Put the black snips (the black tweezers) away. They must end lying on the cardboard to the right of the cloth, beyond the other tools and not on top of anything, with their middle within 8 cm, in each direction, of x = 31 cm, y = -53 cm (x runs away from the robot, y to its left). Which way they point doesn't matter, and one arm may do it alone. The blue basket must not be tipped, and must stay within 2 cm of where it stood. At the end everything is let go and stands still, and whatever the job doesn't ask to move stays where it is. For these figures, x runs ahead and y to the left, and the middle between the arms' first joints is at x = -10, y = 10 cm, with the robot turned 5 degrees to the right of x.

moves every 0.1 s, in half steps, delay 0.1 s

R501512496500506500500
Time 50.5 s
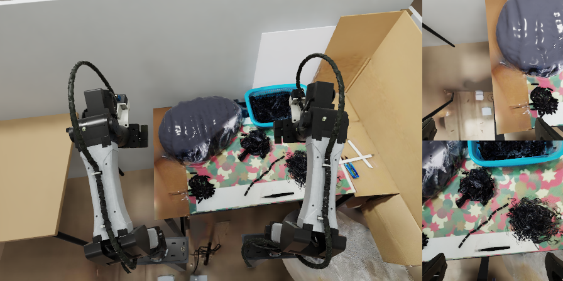C560 R554664350500589546600498504093 L432662347497588547600501504094

R501522490500512500500
R501540480502524500500
R500542474506534501500
R500548472508542499494
R506548475510548499494
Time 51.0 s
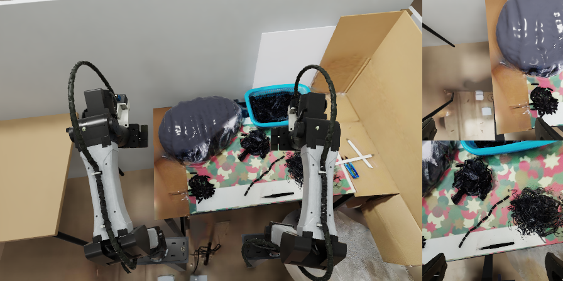C560 R554671346503590543600498497093 L432662347497588547600501504094

R509556477510554497489
R511558475510558497492
R511558475510560497489
R513556476512562498493
R513554476512564498489
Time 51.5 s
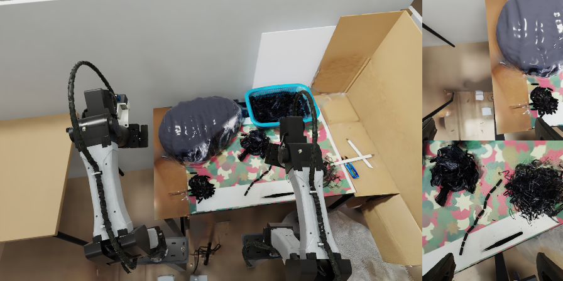C560 R552685339516590541595497470078 L432662347497588547600501504094

R514554474513564496493
R516550474513564496490
R516548474513562496493
R518546474513562496490
R516546474511562493493
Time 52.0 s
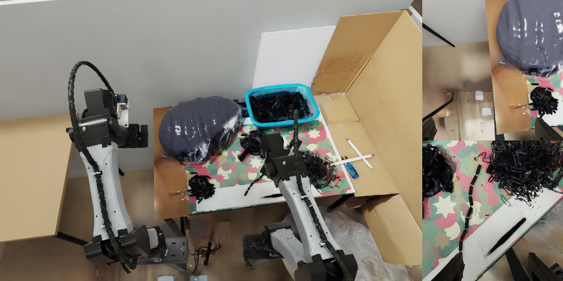C560 R552700332531588535579496439060 L432662347497588547600501504094

R516548474511562493490
R518550474509560493493
R520552472509562493489
R518550474507562491492
R517550476507562491492
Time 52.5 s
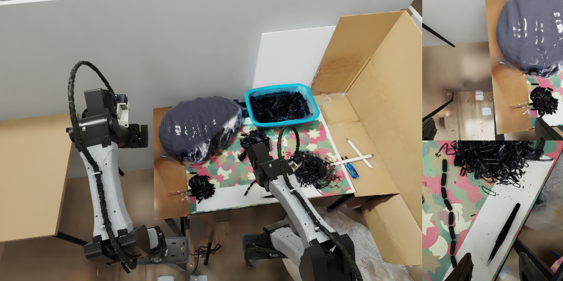C560 R552712328542587524555497416043 L432662347497588547600501504094

R517548478507560491495
R519530482507544491500
R518526486507540491500
R518522488505536491500
R518526486501534490500
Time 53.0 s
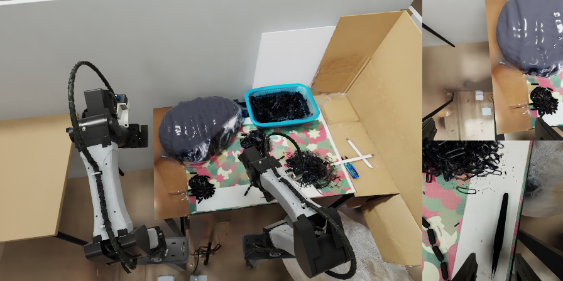C560 R552720326548587514530498405037 L432662347497588547600501504094

R516518486501526490500
R516514486501518490500
R518512486499512490500
R520514487497508490500
R518514486497506490500
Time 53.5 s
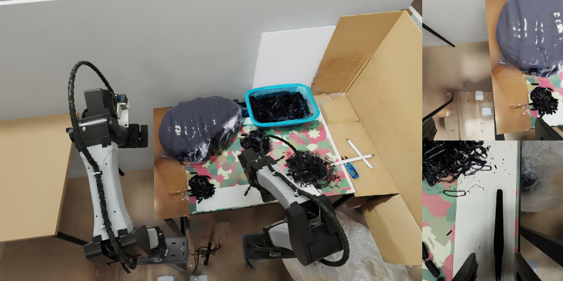C560 R553725325550586509516500401037 L432662347497588547600501504094

R518512488497506490500
R520510489495504489500
R520504489495504489500
R520498487495502489500
R518496486495502489500
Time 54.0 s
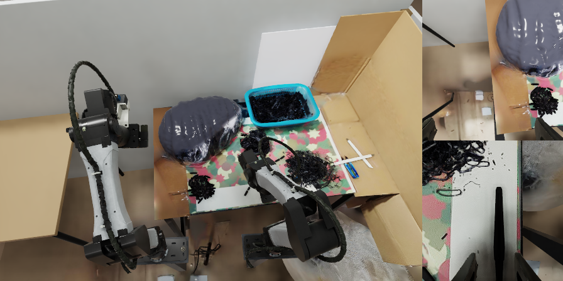C560 R553728325550586508514501401037 L432662347497588547600501504094

R518496484493502489500
R518494484493502489500
R518494484493502489500
R518494484493502489500
R518494484493502489500
R518494484493502489500
R516496484493502491500
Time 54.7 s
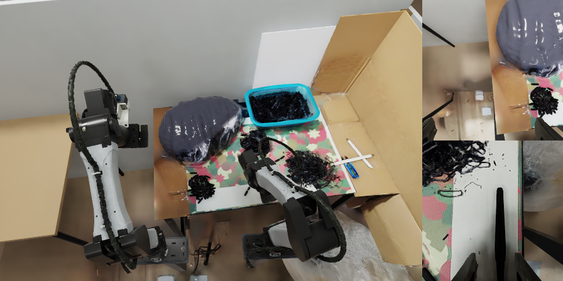C560 R553728326551586508514502401037 L432662347497588547600501504094

R514498486493500493500
R510498489495500495500
R505500491
R505500493
R503500492
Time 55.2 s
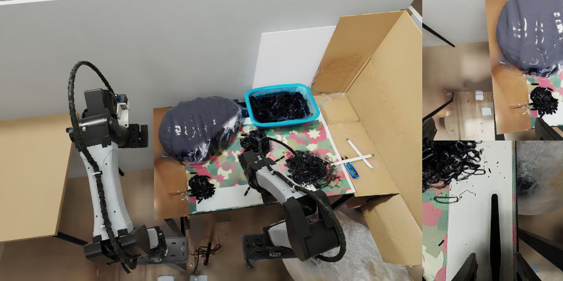C560 R555728324553584507513500401037 L432662347497588547600501504094

R503500492
R503500492
R503500494
R503500494
R503500494
R503500494
R503500496
R503500496
R503500496
R503500496
R504504499
R508508501
R506510503
R505514507
R503516510
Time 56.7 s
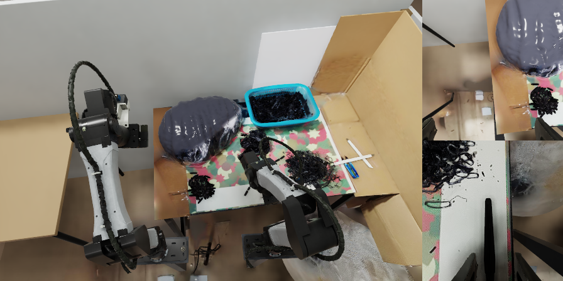C560 R556729323555584504511497401037 L432662347497588547600501504094

R500514512
R498514512
R498516514
R499514510
R496514512
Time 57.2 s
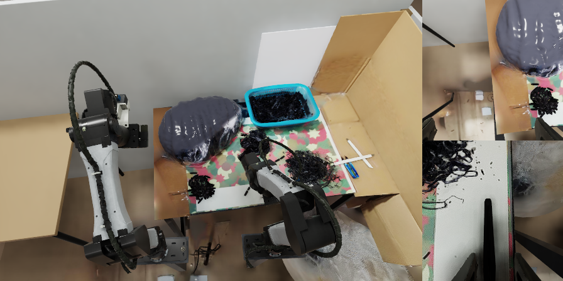C560 R557732323555584504512497401037 L432662347497588547600501504094

R496514512
R496516512
R497516510
R496516512
R496516512
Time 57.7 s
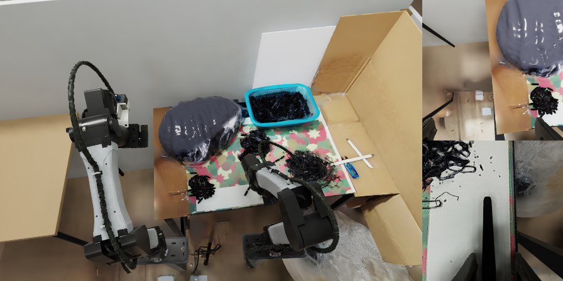C560 R557734323555584503512496401037 L432662347497588547600501504094

R495520509
R500500500500500500500
R500500500500500500500
hold
hold
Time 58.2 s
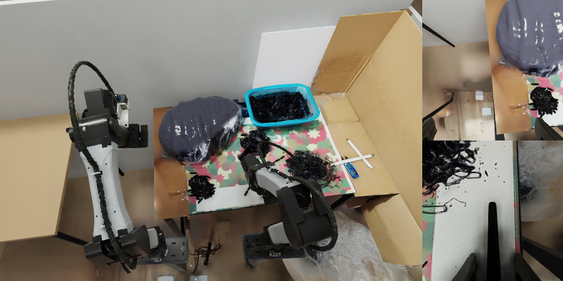C560 R558734324557582505512498401037 L432662347497588547600501504094

R498502498500500502495
R498502498500500502495
R498502498500500502492
R498502500500500502492
R498500500500500502492
R496500499500500502492
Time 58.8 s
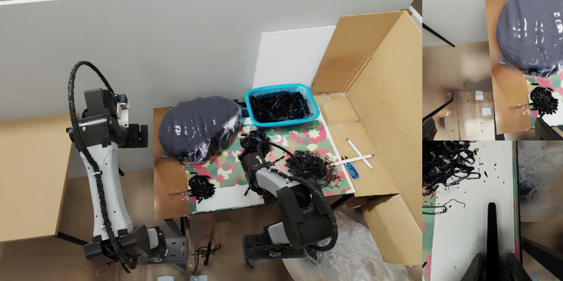C560 R558734324558582505512498401026 L432662347497588547600501504094

R496500499500500502492
R496500499500500502492
R496502499500500502493
R496502499500500502494
R496500499500500502495
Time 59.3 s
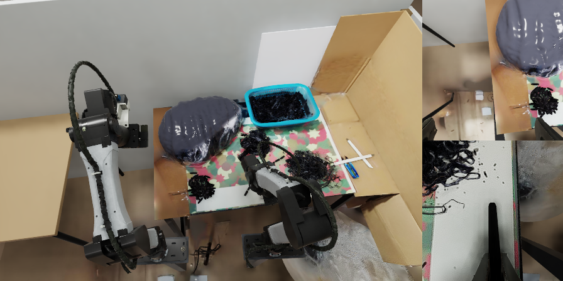C560 R558734324558581505512498401012 L432662347497588547600501504094

R496500499500500502495
R496502499500500502495
R496502501500500502506
hold
hold
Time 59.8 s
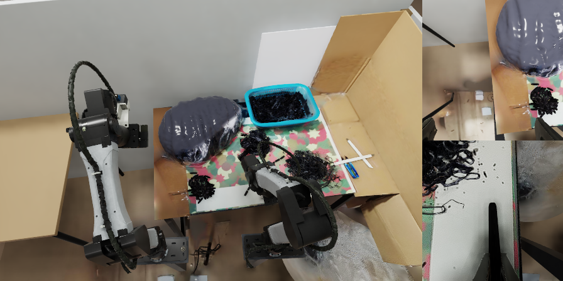C560 R558734324558581505512498401012 L432662347497588547600501504094

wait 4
R498488502
R500474502
R509446511500496502500
R515422522504492503500
R533414537502486500500
R545422542498478500500
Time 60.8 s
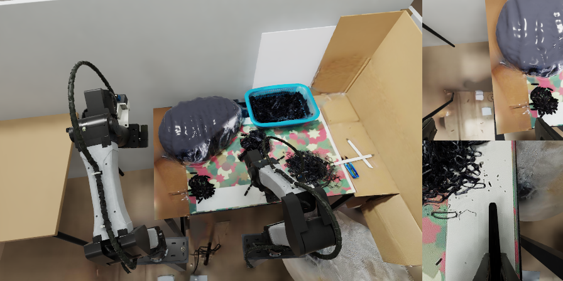C560 R559727326556582506512500401012 L432662347497588547600501504094

R556438548494474497500
R559448557494470497500
R559458569498468498500
R560462581504466499500
R543472572504470499500
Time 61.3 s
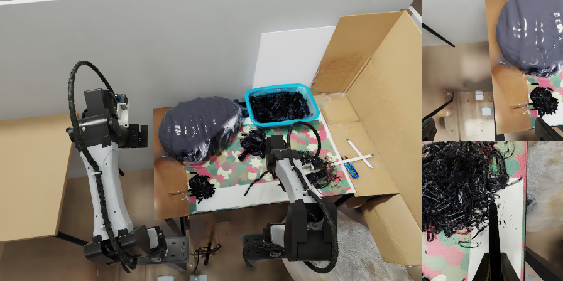C560 R571718333555583507520496402012 L432662347497588547600501504094

R544476577506470499500
R549476583508470499500
R555476582510474497500
R560476591512472498500
R560476595512470498500
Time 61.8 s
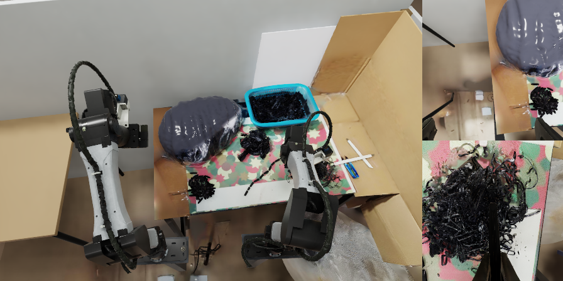C560 R581717342553584511531493405012 L432662347497588547600501504094

R567476600513470496500
R549476583515474496500
R549476581515474494500
R555478584515474496500
R569478596515474496500
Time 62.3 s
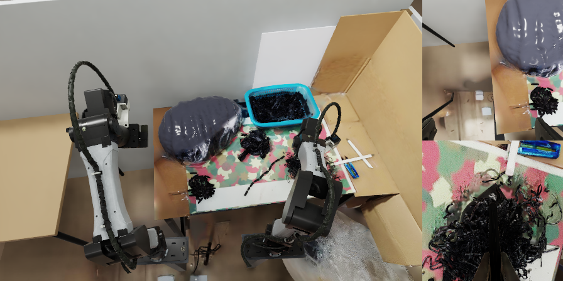C560 R591718352549586516542493410012 L432662347497588547600501504094

R555478582515478494500
R553478582515476494500
R557478585515476494500
R572480595517474494500
R558478579517480492500
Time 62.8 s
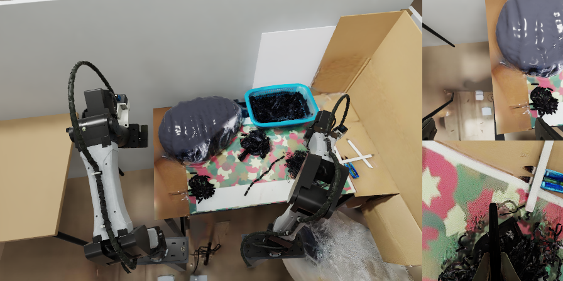C560 R600720362546586521551494414012 L432662347497588547600501504094

R556480578515478492500
R559482583515476492500
R572484595515474492500
R578488594515474492500
R576488593515472494500
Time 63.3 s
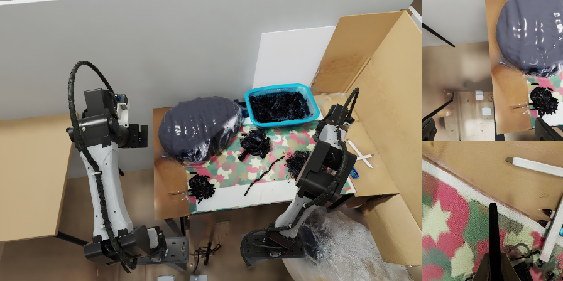C560 R612723374542587527560495420012 L432662347497588547600501504094

R563484583515474492500
R563488581515474492500
R563492581513474494500
R555490572513478494500
R555494568513478494500
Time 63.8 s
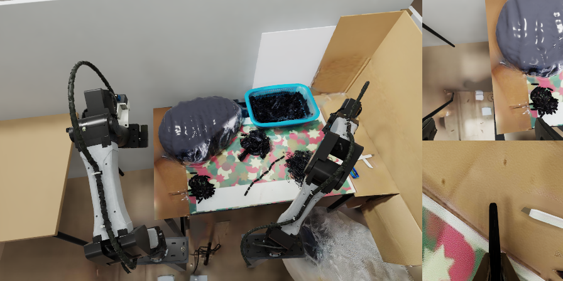C560 R624726386538586533569497428012 L432662347497588547600501504094

R554498566511478495500
R562500575511476493500
R561504573511478495500
R541500552509482495500
R534498545509486495500
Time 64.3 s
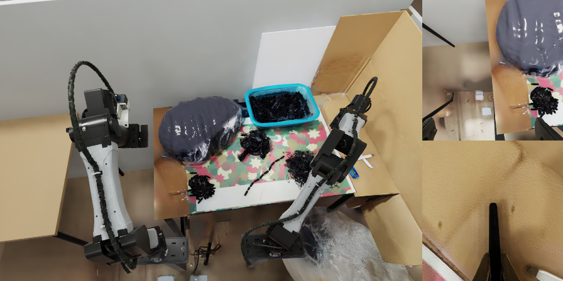C560 R634730396535586538575498434012 L432662347497588547600501504094

R531496541509490495500
R534494545511492493500
R530492534511494495500
R526494530509494495500
R524496528509494495500
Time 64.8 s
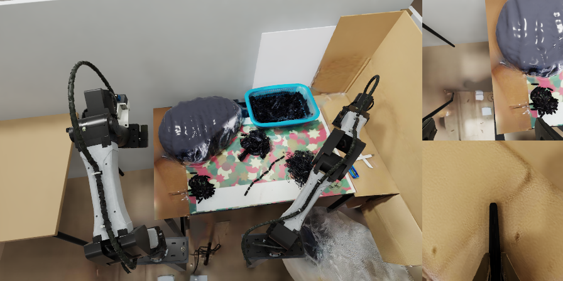C560 R638733401534586539577498436012 L432662347497588547600501504094

R524498528509494495500
R521500525506494497500
R517506521506494497500
R514512516506496497500
R509514511506496497500
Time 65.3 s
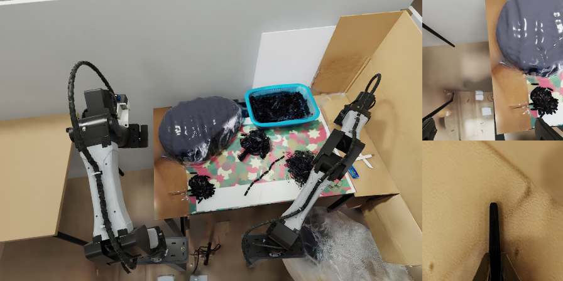C560 R641733403534585540578498437012 L432662347497588547600501504094

R509514511506496497500
R509514511504496499500
R507512509
R507512509
R507512507
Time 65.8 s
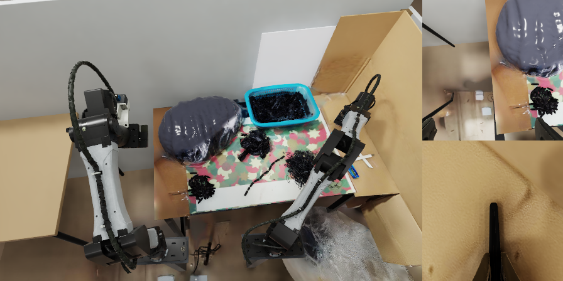C560 R641734404535584541578498437012 L432662347497588547600501504094

R505512507
R505512507
R505512507
R505512507
R505512507
R505512507
R505510507
R502510502
R500510502
